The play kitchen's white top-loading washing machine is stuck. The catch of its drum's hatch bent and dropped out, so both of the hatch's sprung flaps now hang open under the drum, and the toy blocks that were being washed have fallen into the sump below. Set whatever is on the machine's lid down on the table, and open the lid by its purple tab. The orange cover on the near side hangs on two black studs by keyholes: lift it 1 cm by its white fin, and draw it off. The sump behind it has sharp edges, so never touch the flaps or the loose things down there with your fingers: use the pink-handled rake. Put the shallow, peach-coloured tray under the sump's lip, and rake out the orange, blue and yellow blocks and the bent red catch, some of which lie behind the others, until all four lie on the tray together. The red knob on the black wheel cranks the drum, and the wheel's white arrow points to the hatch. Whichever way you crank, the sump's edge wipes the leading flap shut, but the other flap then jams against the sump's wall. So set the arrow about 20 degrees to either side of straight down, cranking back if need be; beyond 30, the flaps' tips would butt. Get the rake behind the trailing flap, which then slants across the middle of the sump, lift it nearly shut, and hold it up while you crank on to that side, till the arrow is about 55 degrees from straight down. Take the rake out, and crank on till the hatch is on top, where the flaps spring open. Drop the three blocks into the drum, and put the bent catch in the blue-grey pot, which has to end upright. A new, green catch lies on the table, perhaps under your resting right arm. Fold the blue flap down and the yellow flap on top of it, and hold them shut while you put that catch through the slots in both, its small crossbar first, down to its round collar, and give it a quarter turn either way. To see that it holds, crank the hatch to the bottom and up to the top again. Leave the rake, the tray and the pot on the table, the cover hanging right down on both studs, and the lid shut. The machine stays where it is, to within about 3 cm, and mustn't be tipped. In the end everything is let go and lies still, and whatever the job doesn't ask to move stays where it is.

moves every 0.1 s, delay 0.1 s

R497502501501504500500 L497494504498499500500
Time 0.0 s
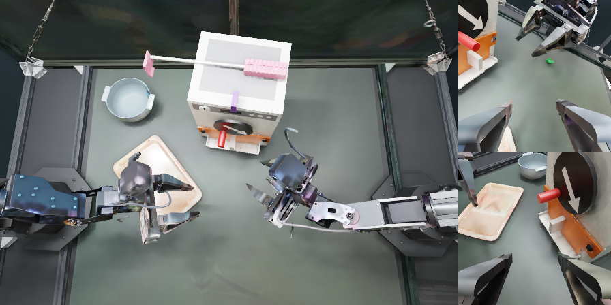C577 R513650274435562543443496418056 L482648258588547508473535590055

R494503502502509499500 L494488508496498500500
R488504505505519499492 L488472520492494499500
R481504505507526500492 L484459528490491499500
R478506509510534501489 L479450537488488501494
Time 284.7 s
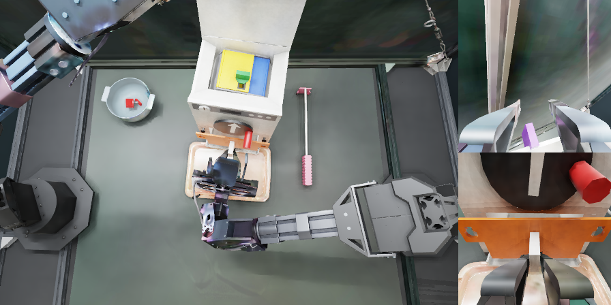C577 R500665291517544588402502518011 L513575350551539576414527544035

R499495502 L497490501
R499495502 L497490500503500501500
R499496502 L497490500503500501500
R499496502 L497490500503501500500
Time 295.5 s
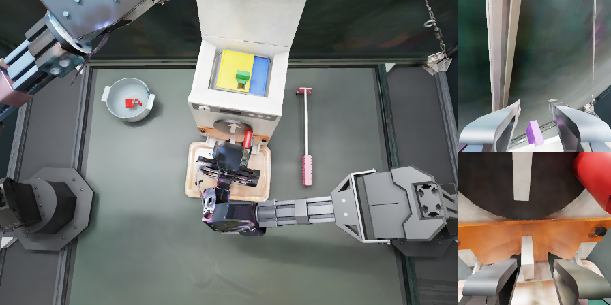C577 R503667297524547585404501526031 L512578350549544575413524543035

R488479447501495501500 L495506490496500503500
R502479449500494501500 L495504491496500503500
R515479453500495502500 L496505490496500503500
R535479459500495502500 L497502491498501502500
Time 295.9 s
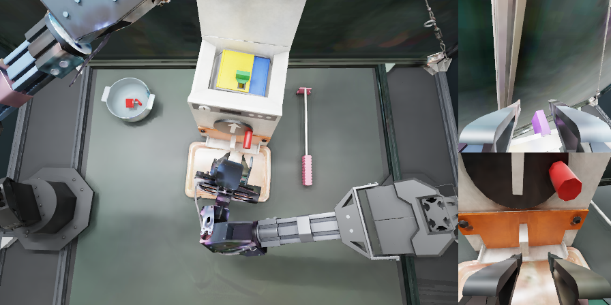C577 R505663285523547585403502525031 L510582349546550574411522540035

R549481464501495502500 L499500492499501501500
R557484467501495501500 L500497492
R560485469500495501500 L500495492
R557487470500495500500 L500496493500501500494
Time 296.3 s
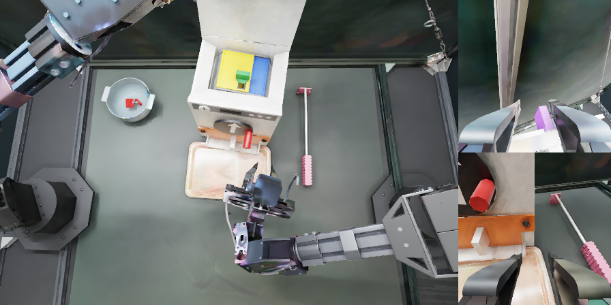C577 R526658278523547585403500526031 L510583349545551573411522540035

R552488473500495500500 L501496493500501500494
R538492477500495500500 L500496493500501500488
R527495481501495500500 L499495495500501500488
R513497486501496500500 L498496496500500500488
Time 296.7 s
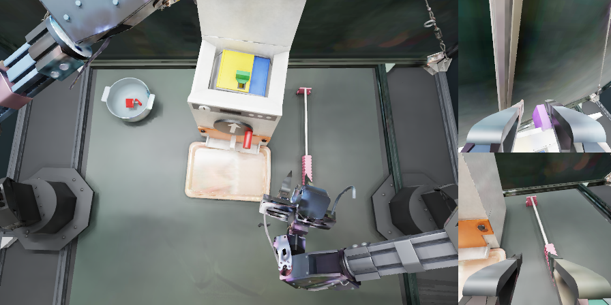C577 R541655274522548585403500525031 L511583347546551572411522541021

R505498488501496500500 L496496499500500500488
R500498489501496500500 L496497501500499500490
R499498489501495500500 L495496503500499500492
R498499489501495500500 L494496502500499500493
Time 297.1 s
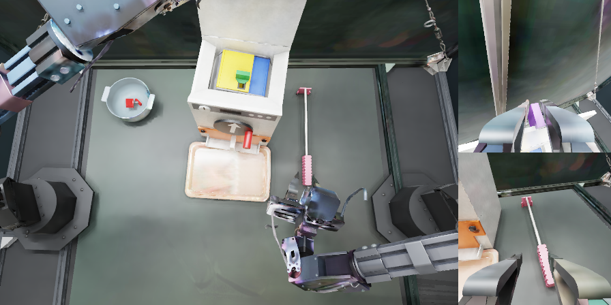C577 R543655273522548585403500525031 L512583346547551572412522542013

R498499488501495500500 L493496503500499500495
R498499488501495500500 L493496503500499500504
R497499488501495500500 L494497503
R497499489501495500500 L494497503
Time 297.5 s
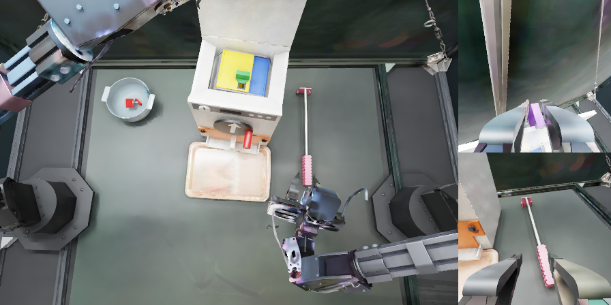C577 R543655273522548585403500525031 L512583346547551572412522542013

R497499488501495500500 L494497503
R497499489501495500500 L494497503
R497499489501495500500 L494496503
R497499489501495500500 L494497503
R497499488501495500500 L493497498501498501500
R497499489501495500500 L493498494502497502500
R498499491501497500500 L492499484505495504500
R498499493 L491501475506494505500
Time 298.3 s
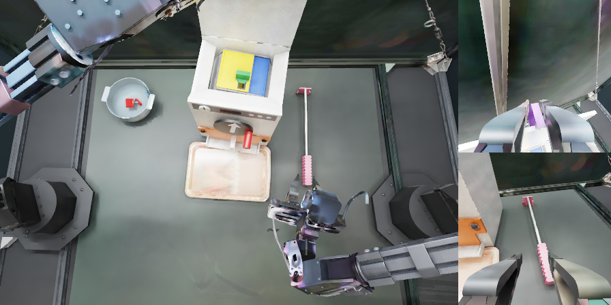C577 R543655272521548585403500524031 L511582344545550574411520541012

R498499493 L489502466508492506500
R498499494 L488505463509491506500
R498500493 L489510461510490506504
R498500493 L489512462510491506500
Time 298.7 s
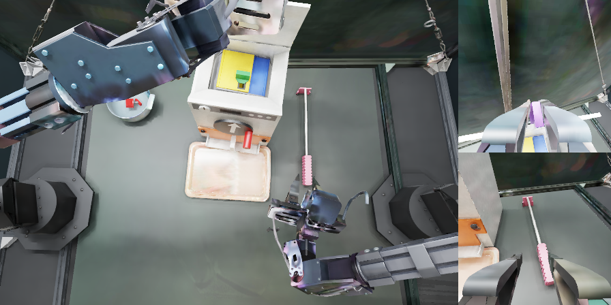C577 R543655272521548585403500524031 L508584332535544583406511533010

R498499493 L489517464509491506500
R498499493 L490521465509491505500
R498500494 L490525468509491504500
R498500495 L491530469508492504500
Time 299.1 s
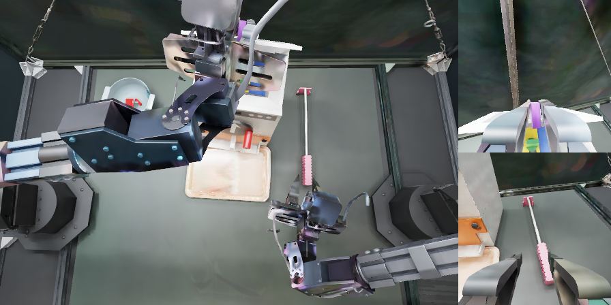C577 R543655272520547586403500523031 L506590319525536590403505525010

R498500495 L492533474508493503500
R499500496 L493535477508493503500
R498500495 L494536483508494503500
R498500495 L494537486507495503500
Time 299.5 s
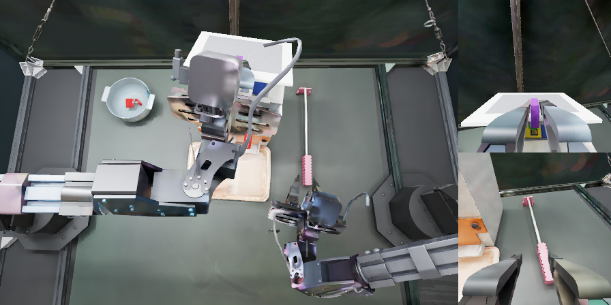C577 R543655272520547586403500523031 L504599310519528594402503519010

R498500495 L496534491505496503500
R498500495 L496532494505497503500
R498500495 L497531497504497503500
R499501496 L497530499504497503500
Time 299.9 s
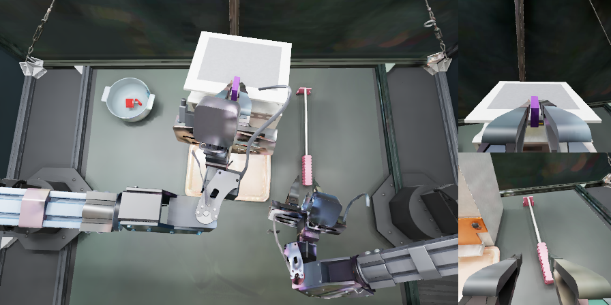C577 R543654271520547586403500522031 L503607306517522596401502517010

R499500498 L498528501503498503500
L498526502502498503500
L498522504501498503500
L498519505501498503500
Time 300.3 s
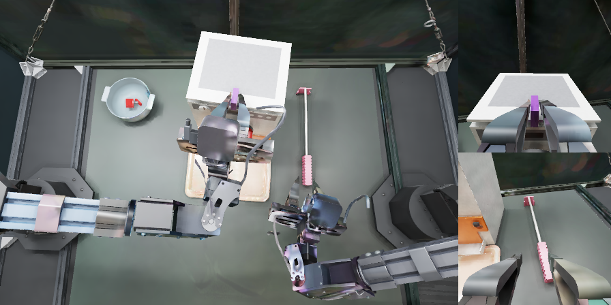C577 R543654271519547586402500522031 L503613305516520597401501516010

L499514505
L499511506
L499510506
L499511506
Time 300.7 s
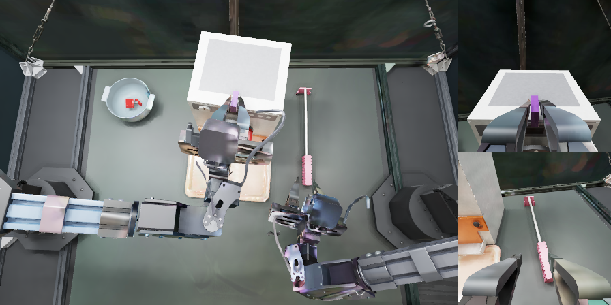C577 R543655271519547586402500522031 L503614304515520597401501516010

L499510506
L499510506
L499511506
L499510506
L499510506
L499510506
L499510506
L499510506
L499511506
L499509506501499502514
L499507506501499502507
L499504505501499501518
L500502500501500501513
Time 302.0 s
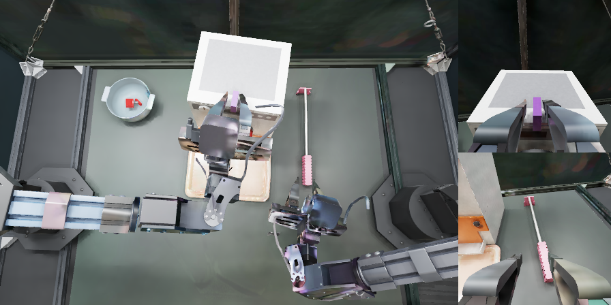C577 R543655271519547586402500522031 L502614307514520597401500514023

L501502498501500501508
L501502498
L501501495
L500501492
L499499484
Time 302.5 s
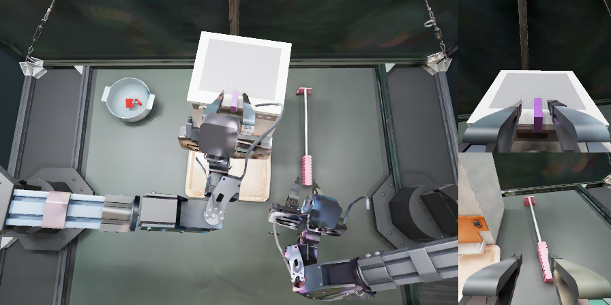C577 R543655271519547586402500522031 L502614307513520597401500514031

L498497478
L492493471
L486490469
L478485471
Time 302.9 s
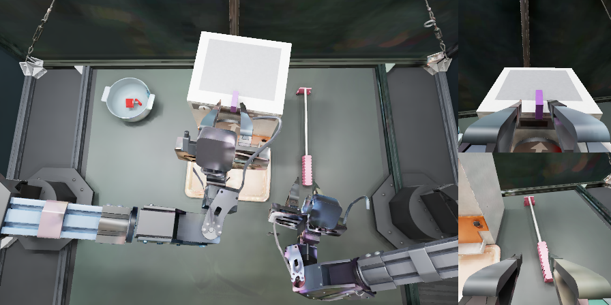C577 R543655271519547586402500522031 L500613300513520597401499514031

L471484475
L475487481
L481491486
L489495491
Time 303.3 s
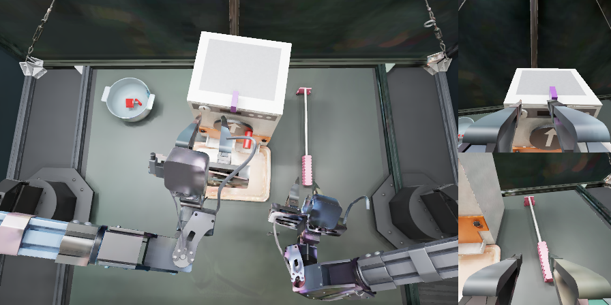C577 R543655271519547586402500522031 L492609294513520597401500514031

L495497494
L498499495
L499499495
L499500495
L499500496
L499500496
L499499495
L499500495
L499500496
L499499496
L500499495
L500499495
L500499495
L500499495
L499499496
L500499496
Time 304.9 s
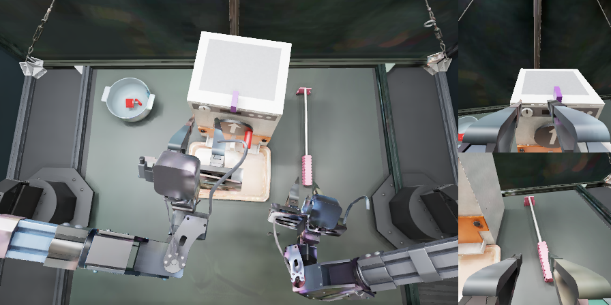C577 R543655271519547586402500522031 L490608293513520597401500514031

L499500497
L500499498
hold
hold
